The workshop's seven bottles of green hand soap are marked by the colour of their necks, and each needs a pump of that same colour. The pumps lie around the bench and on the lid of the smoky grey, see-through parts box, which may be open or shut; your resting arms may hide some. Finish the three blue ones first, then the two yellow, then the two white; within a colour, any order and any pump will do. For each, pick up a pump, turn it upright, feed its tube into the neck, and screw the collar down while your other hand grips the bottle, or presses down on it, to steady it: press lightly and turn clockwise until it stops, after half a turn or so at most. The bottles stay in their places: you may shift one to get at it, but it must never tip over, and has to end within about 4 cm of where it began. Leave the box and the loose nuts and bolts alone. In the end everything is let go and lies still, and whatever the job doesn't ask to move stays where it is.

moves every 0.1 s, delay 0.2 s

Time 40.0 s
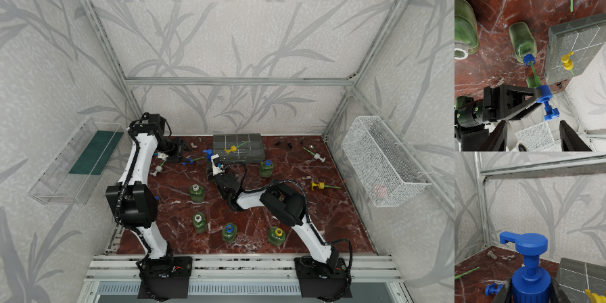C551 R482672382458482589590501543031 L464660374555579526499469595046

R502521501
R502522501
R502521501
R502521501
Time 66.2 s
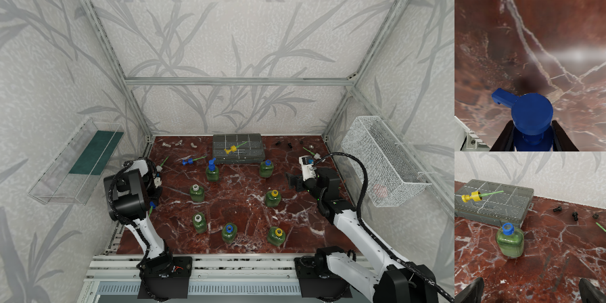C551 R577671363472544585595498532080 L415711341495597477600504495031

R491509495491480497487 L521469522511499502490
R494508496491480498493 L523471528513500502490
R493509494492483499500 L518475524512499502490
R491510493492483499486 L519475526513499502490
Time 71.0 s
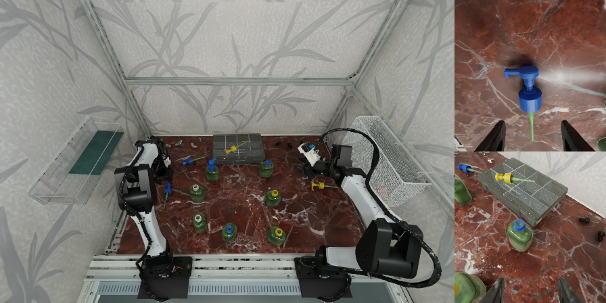C551 R580667372446556563573494568047 L428704363503600491600497502050

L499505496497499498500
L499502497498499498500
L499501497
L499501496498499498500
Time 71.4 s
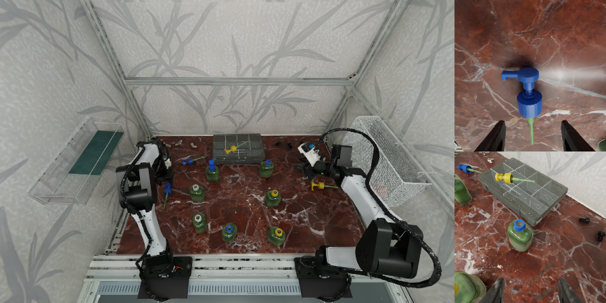C551 R580667372446556563573494568047 L428706363504599489600496502050

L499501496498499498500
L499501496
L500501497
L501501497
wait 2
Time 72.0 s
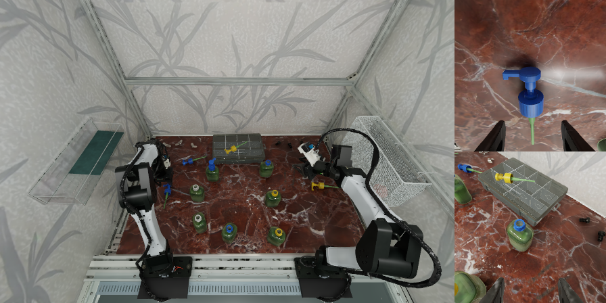C551 R580667372446556563573494568047 L427706362505599488600495503050

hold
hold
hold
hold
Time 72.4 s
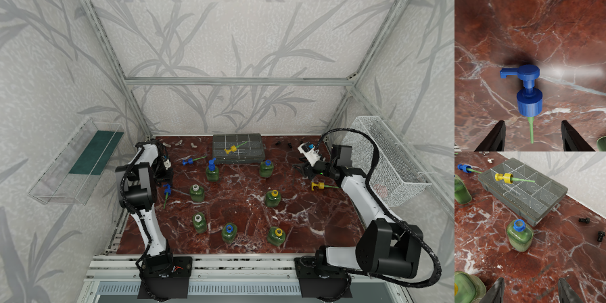C551 R580667372446556563573494568047 L428706362505599487600495503050

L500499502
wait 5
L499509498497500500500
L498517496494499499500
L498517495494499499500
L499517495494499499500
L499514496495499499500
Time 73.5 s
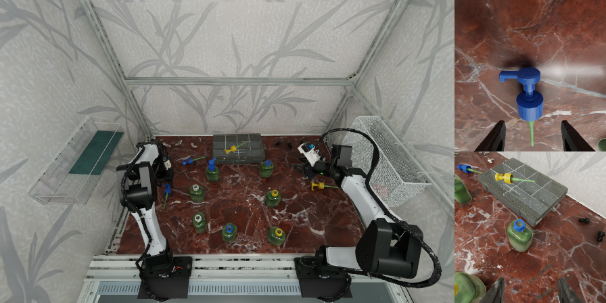C551 R580667372446556563573494568047 L428710361506598483600494503050

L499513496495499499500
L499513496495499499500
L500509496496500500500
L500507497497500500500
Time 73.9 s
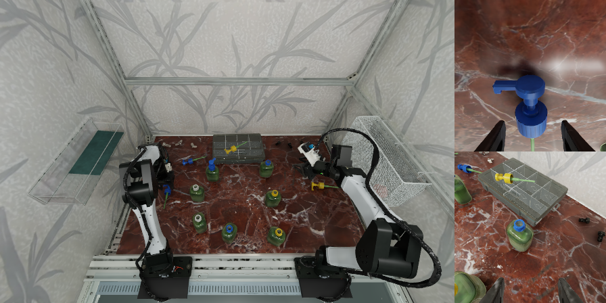C551 R580667372446556563573494568047 L427713360507597479600493504050

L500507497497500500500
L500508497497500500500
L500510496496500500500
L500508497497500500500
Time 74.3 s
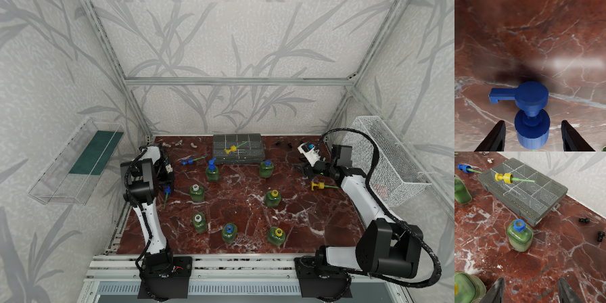C551 R580667372446556563573494568047 L427716360508597476600493504050

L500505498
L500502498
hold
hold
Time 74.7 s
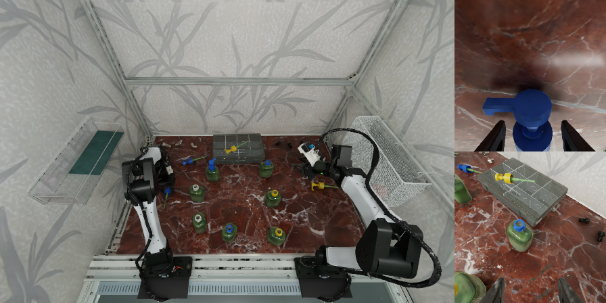C551 R580667372446556563573494568047 L427718359508596474600492504050

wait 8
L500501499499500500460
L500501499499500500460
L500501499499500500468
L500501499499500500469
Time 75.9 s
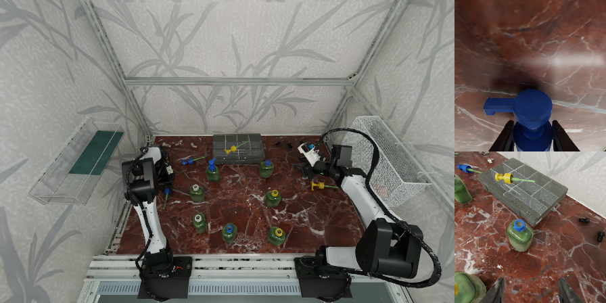C551 R580667372446556563573494568047 L427718359508596474600492504031

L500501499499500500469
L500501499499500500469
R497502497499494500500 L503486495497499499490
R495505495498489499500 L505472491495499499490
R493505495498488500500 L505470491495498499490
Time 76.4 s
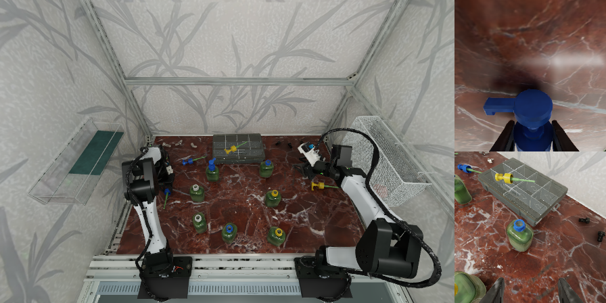C551 R580667372446556563573494568047 L428718359508596473600492504031

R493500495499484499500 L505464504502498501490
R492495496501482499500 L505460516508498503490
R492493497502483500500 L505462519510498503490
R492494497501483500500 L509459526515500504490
